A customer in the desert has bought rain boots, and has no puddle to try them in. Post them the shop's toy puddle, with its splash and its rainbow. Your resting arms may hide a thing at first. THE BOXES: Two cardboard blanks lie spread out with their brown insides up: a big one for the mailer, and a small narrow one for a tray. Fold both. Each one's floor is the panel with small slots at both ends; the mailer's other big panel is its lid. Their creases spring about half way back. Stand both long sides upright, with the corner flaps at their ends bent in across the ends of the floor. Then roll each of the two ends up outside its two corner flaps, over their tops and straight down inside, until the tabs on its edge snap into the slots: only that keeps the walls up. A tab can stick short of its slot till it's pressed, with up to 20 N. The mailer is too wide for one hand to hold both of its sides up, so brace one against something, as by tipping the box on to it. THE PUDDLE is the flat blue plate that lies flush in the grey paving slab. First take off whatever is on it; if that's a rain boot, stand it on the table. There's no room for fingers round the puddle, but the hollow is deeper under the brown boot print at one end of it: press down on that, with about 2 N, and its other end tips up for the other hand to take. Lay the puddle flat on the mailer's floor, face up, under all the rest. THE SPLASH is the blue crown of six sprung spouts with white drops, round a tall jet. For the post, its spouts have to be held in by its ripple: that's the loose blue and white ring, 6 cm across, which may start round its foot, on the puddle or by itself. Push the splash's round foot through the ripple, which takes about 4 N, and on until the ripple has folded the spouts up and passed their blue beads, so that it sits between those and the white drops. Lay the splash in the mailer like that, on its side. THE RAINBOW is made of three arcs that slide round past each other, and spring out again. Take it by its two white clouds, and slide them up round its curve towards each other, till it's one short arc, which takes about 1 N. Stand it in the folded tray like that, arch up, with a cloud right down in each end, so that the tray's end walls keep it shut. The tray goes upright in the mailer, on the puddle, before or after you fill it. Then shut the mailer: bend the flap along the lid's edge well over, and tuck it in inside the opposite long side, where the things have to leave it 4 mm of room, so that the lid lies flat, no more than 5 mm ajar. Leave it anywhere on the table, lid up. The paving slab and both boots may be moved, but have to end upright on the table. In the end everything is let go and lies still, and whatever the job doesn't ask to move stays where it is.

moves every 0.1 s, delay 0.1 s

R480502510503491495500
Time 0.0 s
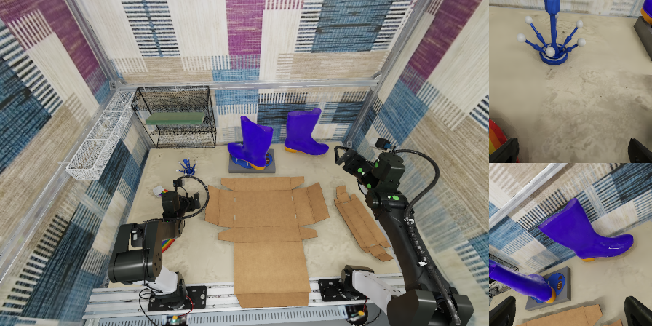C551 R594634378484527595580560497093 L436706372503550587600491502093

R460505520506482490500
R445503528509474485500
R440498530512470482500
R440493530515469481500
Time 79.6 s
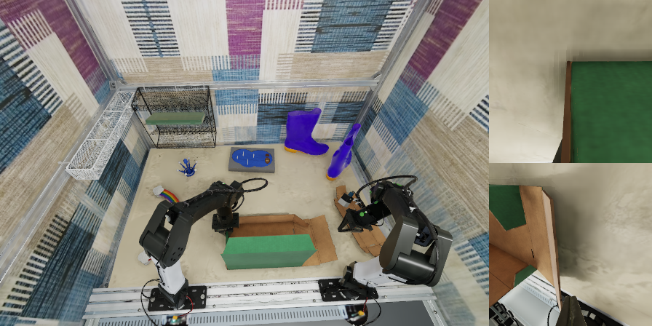C551 R590695331447584489585553498000 L484709325504597475600496504008

R496519498
R496517497
R495517495
R494516495497499502500
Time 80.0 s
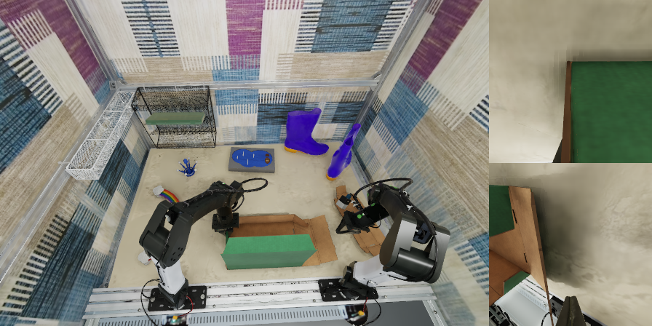C551 R590699332448584489585553499000 L484709325504597475600496504008

R494515495497499502500
R494515495497500502500
R495514494497500502500
R495511495497500502500
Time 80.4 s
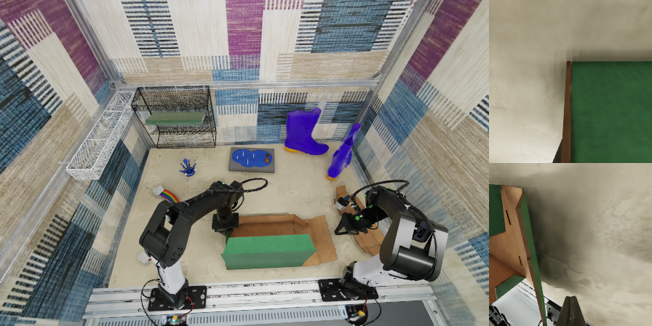C551 R590702331448585489585553500000 L484709325504597475600496504008

R495509495497500502500
R495507495496500502500
R495506494496501502500
R495506493496501503500
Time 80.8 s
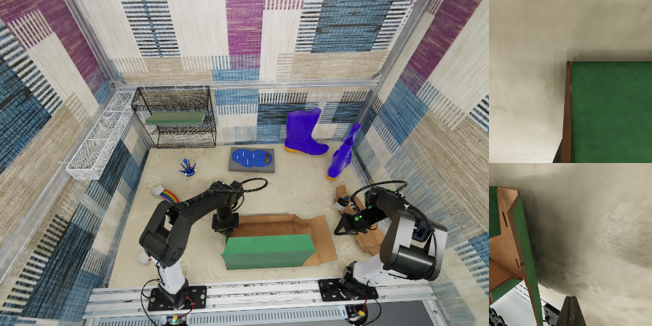C551 R590703332448585490585552501000 L484709325504597475600496504008

R495506493496501503500
R495505493496501503500
R495505493496501503500
R495505493496501502500
R495505493496501502500
R495505493496501503500
R495505493496501503500
R495505493496501503500
R482503491496501504523
R469501489496501506523
R460496491497501507538
R460491497499502508523
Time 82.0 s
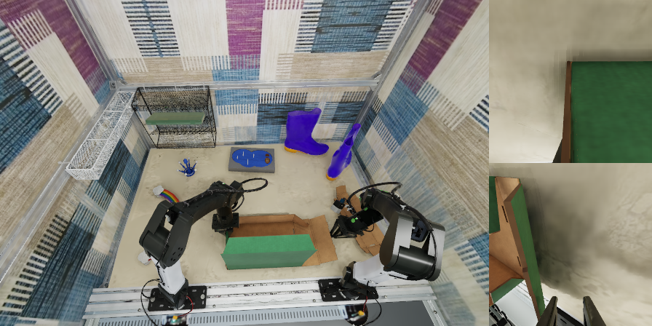C551 R583704329447584485584554501033 L484709325504597475600497504008

R461487500499504509532
R460487500498505511521
R459487499498505512522
R459487499498505512512
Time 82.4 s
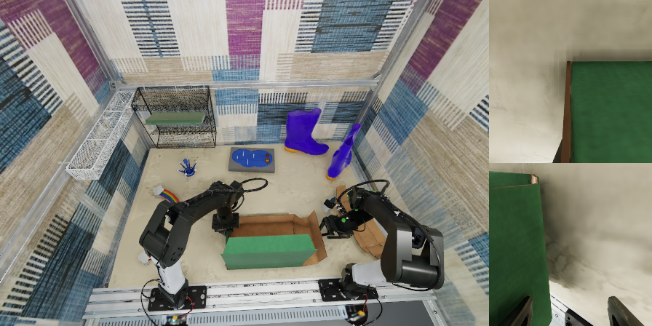C551 R575702329444582486582557503067 L484709325504597475600497504008

R456488499498505513506
R456490499497505513500
R457491500497505510500
R458491501498505508500
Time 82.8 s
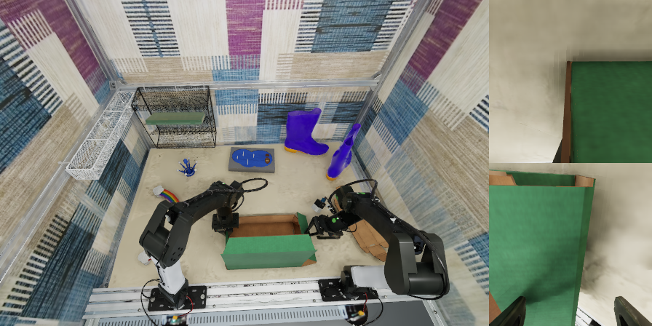C551 R563699328438577485578563503075 L484709325504597475600497504008

R460491505499505500491
R463491508499506493491
R473499508499507485484
R480504511501507481489 L502500501
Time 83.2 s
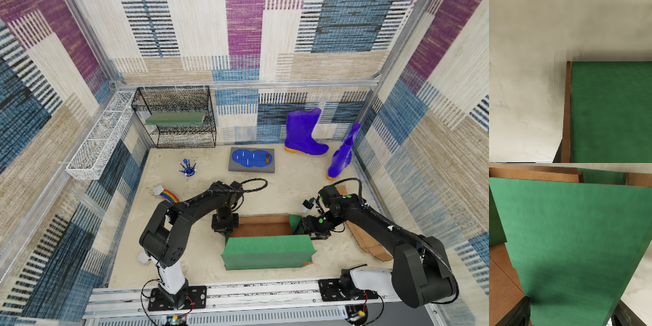C551 R550698326443581483581558503062 L483709325503597475600498504008

R488508510502508479489 L503500502
R493510509502507477494 L503500502
R498512508502507476492 L503500502
R500513509502506475495 L504500502
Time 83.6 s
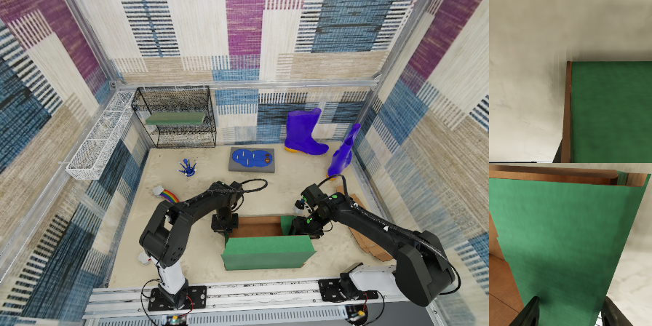C551 R547700326463592485593538503050 L483709325502597475600499504008

R505516509502506474492 L504499502
R508519509502506474494 L504499501
R509515507503505480500 L504499501
R510513507503504482489 L503499501
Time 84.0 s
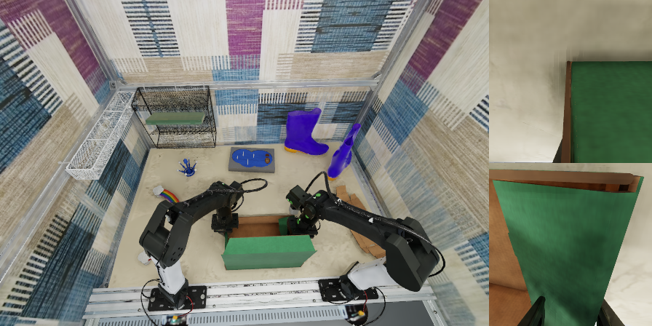C551 R547705327484598485599516501042 L483709325503597475600498504008

R511510506503504484490 L503499501
R511510506502503484494 L503499500
R510510505502503485500 L503499500
R509507504502503488482 L503499500
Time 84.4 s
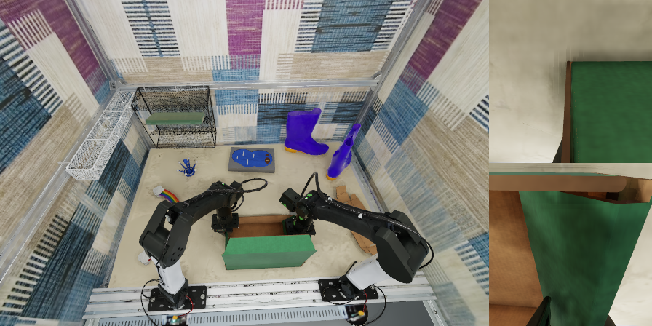C551 R548708328496599486600504501033 L483709325503597475600498505008

R508505503502502491483 L503499500
R506503503502502494490 L503499500
R502503503502502497500 L502499500
R502503503502502497500 L502499501
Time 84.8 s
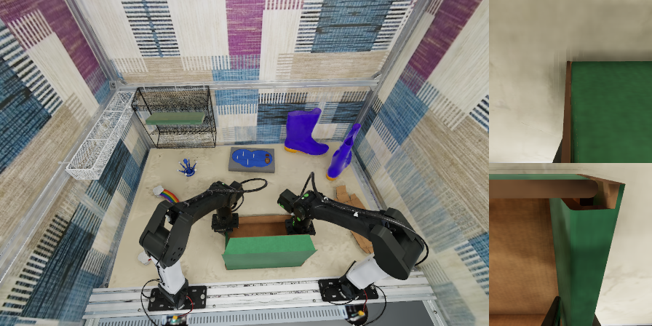C551 R550708328501599487600499500016 L483709325503597475600498505008

R501503503502502497500 L502499500
R501503503502502497484 L503499500500501499522
R501503503502502497484 L503499500500501499522
R499503504502502498491 L502499500500500499517
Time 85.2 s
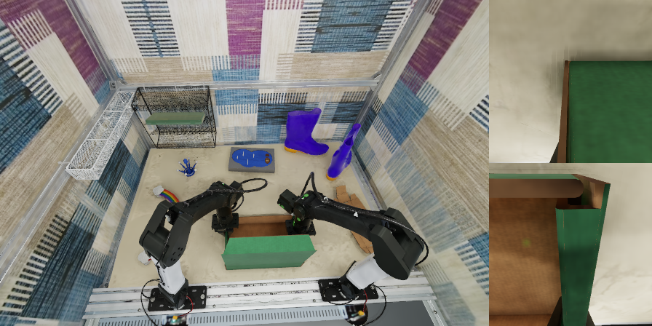C551 R551708328503599487600497500008 L485709325506596474600495505029

R500503504502502498492 L496500502
R500502504502502498492 L494500502501501503500
R500502504502502499492 L494500502501501504500
R502500505 L494500502501501504500
R504499507 L494500502501501504500
R506498507 L494500502501501504500
R505498507 L494500502501501504500
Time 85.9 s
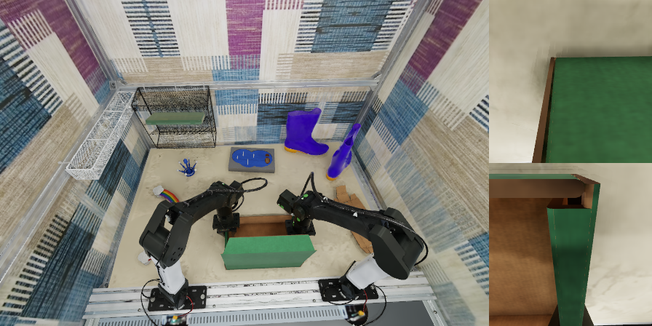C551 R551708328503599487600497500008 L486709325508596474600493505029

R504498506 L493500502502501504500
R503498505 L492500503502501505500
R503498505 L492501503502501505500
R503498505 L492501503502501505500
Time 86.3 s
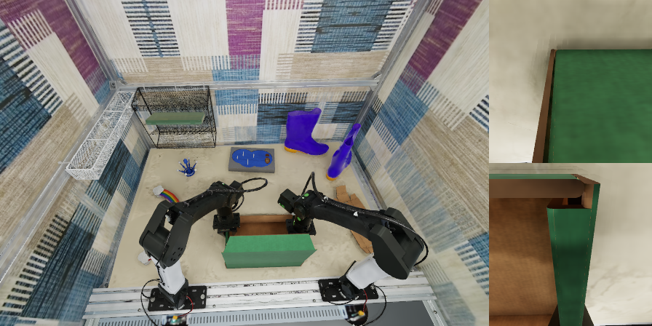C551 R551708328503599487600497499009 L486709325509596473600492506029

R503498505 L492500503502501505500
R503498505 L491500503502501505500
R503498505 L491500503502501505500
R502498504 L491501503502501505500
R501498503 L492501503502502505500
R501498503 L492501502502502505500
R501498503 L491500502502502505500
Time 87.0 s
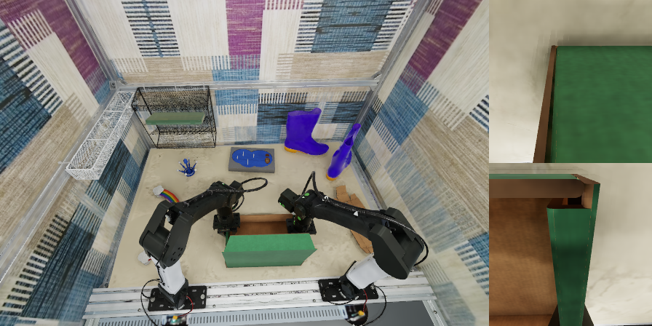C551 R551708329503599487600497499009 L486709325509596474600492505029

R501499502 L491501503502501505500
R501499502 L491501503502501506500
R502499502 L491500502502501506500
R501499501 L491501502502501506500
R501499501 L491501503502501506500
R501499501 L490501503502501506500
R501499502 L490501503502501506500
R501499501 L490500503502501506500
R501499502 L491500503502501506500
R501499501 L491501503502501506500
R501499501501500499514 L491501503502501506515
R501499502501500499507 L490501503502501506515
R501499501501500499505 L490501503502501506508
L490500503502501506500
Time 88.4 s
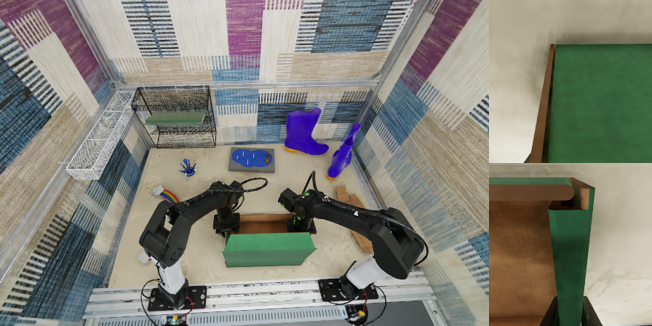C551 R552708330504599489600496499016 L486709325509596474600492505043

L491500503502501506500
R499499498 L491501503502501506500
R498499498 L491501503502501506500
R498499498499500501514 L491481504502501506500
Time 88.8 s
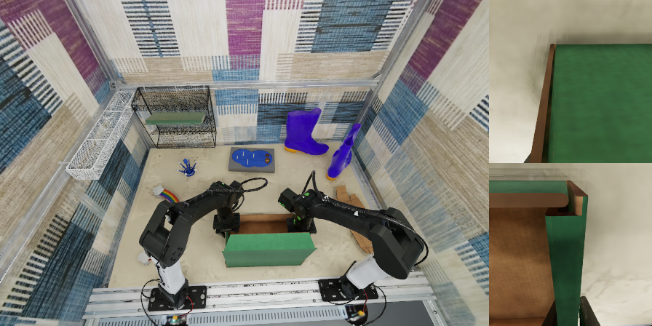C551 R552708330504599489600495499016 L486709325509596474600492505043

R498499498499500501514 L492462505502501506500
R497475501499500501509 L491454503502501506500
R495450503 L487457498501501506500
R495446521504500501500 L483475491499501508500
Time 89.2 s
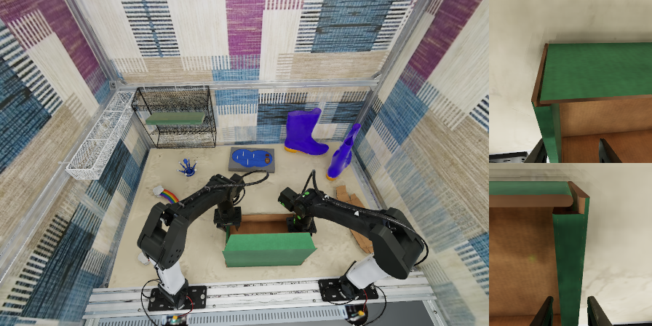C551 R550702332504599490600496499030 L488697328512597478599489505043

R500456533506501500500 L483490491497501509500
R503474546508501497500 L485498494498501508500
R500485557510500496500 L488499497499501507500
R495493565513499496500 L489499499500501507500
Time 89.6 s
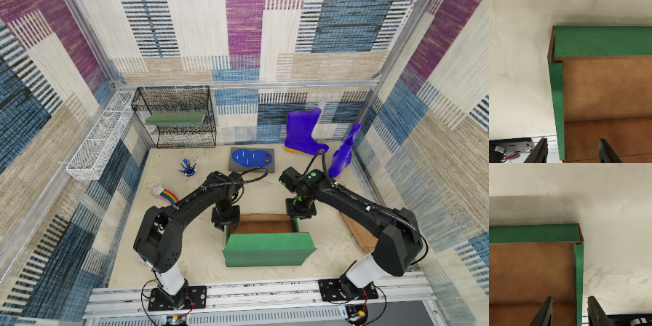C551 R549688347501600502600499494030 L487694326510596475599491505043

R494494568515499497500 L489499500500501507500
R492494572517499498500 L489500500500501507500
R490495576518499499500 L490500501501501507500
R489497577519499499506 L490500501501501506500
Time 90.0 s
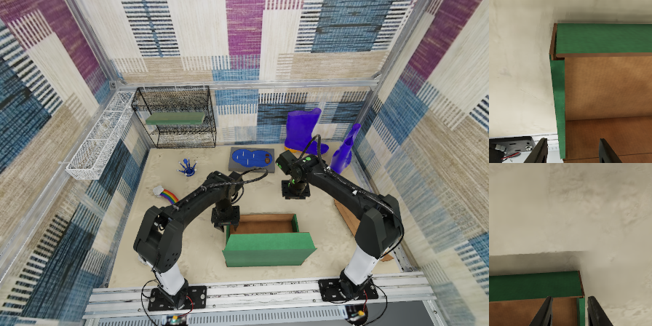C551 R547685365504599515600497493030 L486694325510596475599491505043

R489500578519499500506 L490500501501501506500
R489501579520499500500 L490500501501501506500
R488501580521499500500 L490500501501501506500
R488503581521499500500 L490500501501501506500
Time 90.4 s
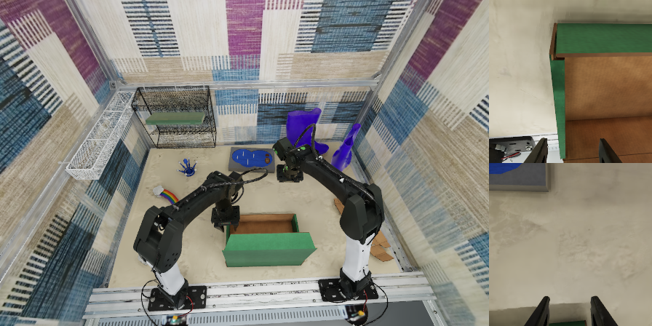C551 R544684390505594534600498491035 L486694325510596474599491505043

R487504581521499500500 L491500501501501506500
R487506582522499500500 L492500501501501505500
R487507582522500500500 L495499502501500504500
R487510580522500500500 L497499502
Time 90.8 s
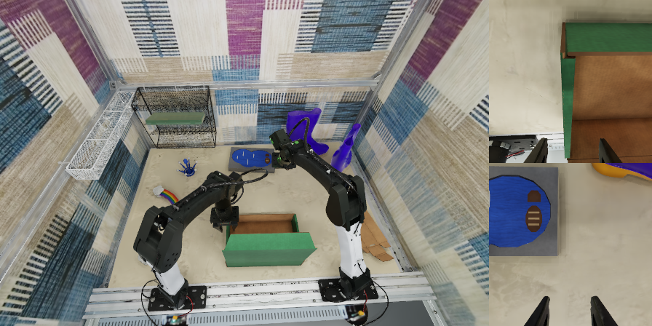C551 R541685413506586550599500490035 L485694325506596475600495505043

R487511580522500500500 L497500502
R490519559517499500500 L498500501
R493525539513499500500 L498501501
R493523520509499500500 L498501501
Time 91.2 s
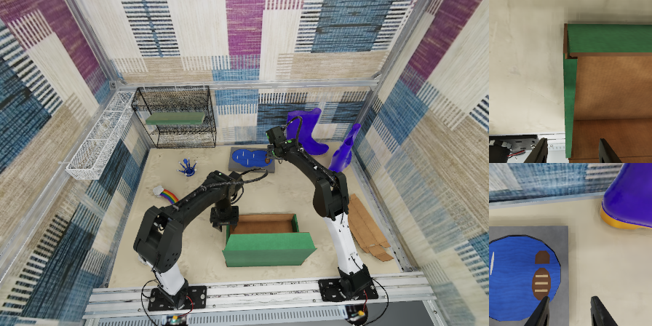C551 R539690429506578562599501489035 L485694325506597475600495504043

R489519513508499501500 L498501501
R490514510506499501500 L498501501
R492511508505499501500 L498501501
R492510506503498501500 L498501501
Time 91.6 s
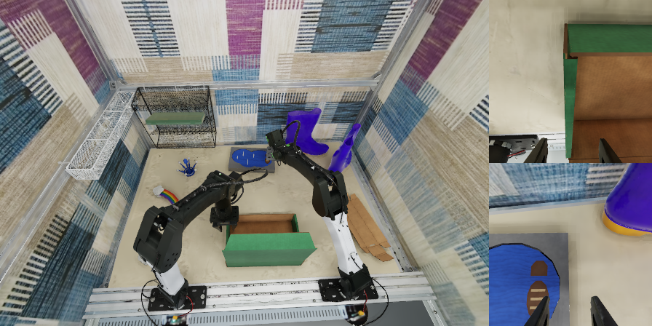C551 R539693432507575566599501488035 L485694325506597475600495504043

R493511505 L498501501
R492510504
R493510504
R493510504
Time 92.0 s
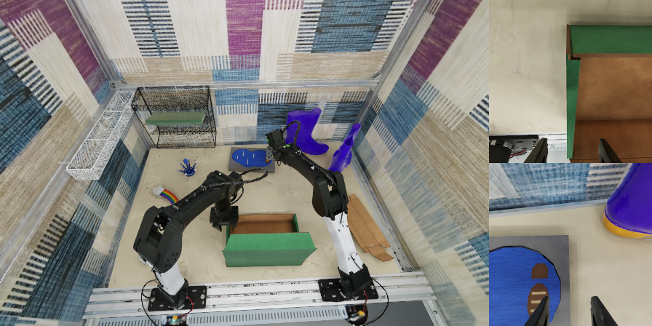C551 R539693432507574566599502488035 L484694325505597475600496504043

R493510504
R493510504
R493510504
R493510504
R493510504
R493510504
R493510503
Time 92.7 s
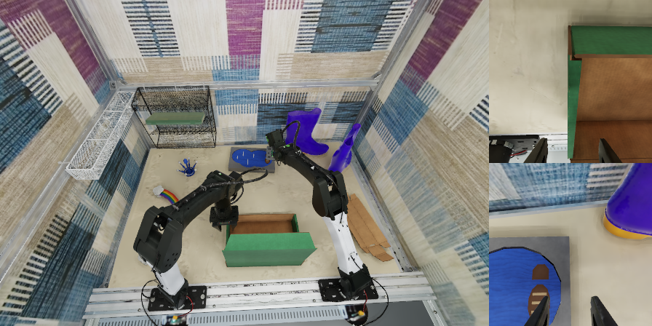C551 R538693433506573568599502488035 L484694325505597476600496504043

R494510501
R495507499
R496503499
R496502499
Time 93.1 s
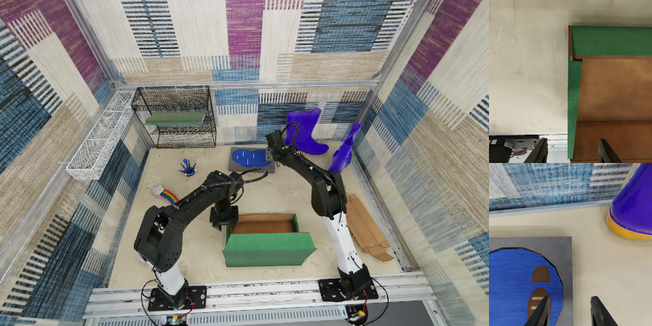C551 R538696433506574567599502489035 L484694325504597475600497505043

R497501499
R496501499
R497501499
R497501499
R497501499
R497501499
R497501499
R497501499
R497501499
R494512498
R491523498
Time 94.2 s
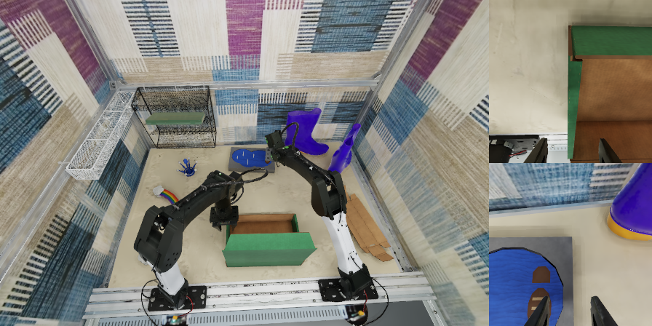C551 R538696433506573568599502489035 L484694325504597475600497505043

R492527500
R494526505
R496517510
R497508514
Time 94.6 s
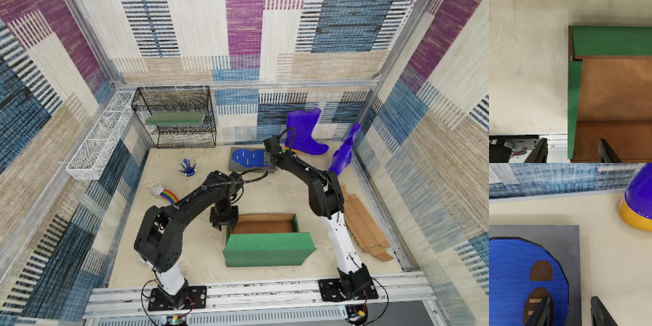C551 R536706433506575566600501490035 L484694325504597475600497505043

R498502516
R500500515
R501505512
R502509511
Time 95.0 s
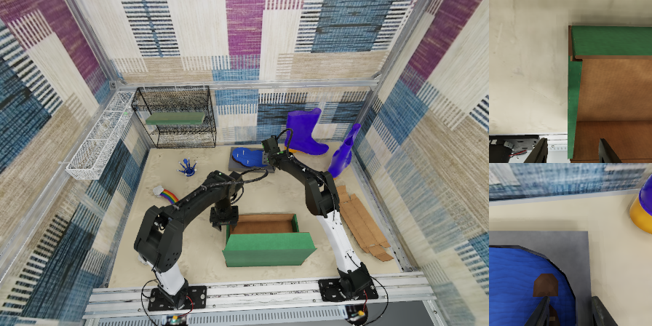C551 R534707437506573568599502490035 L484694325504597475600497505043

R502508508
R501505504
R503501499
R505499496
